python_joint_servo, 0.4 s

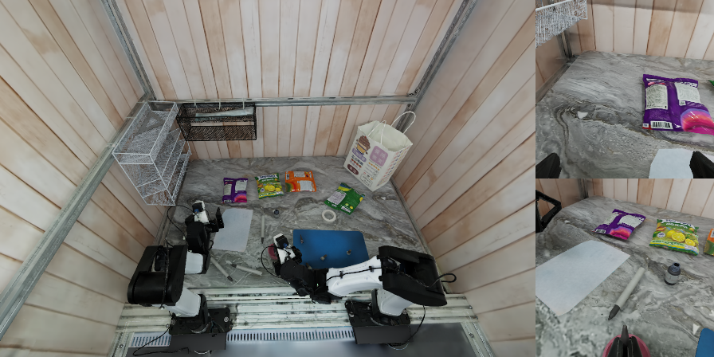R joints 76 93 34 33 47 18, 212 32 125, 85 41 -32, 44 -90 3, 7. L joints -1 89 14 62 -5 -4, 375 315 119, 97 7 -23, 8 -100 5, 94. Camera -117 61 905, 64 -1 -76, -3 -100 -2
right.servo_j([1.326, 1.632, 0.588, 0.576, 0.825, 0.320])
right.gripper.move(0.007)
left.servo_j([-0.014, 1.546, 0.251, 1.079, -0.085, -0.062])
left.gripper.move(0.094)

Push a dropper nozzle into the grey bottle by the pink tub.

right.servo_j([1.293, 1.936, 0.517, 1.269, 0.839, 0.089])
right.gripper.move(0.000)
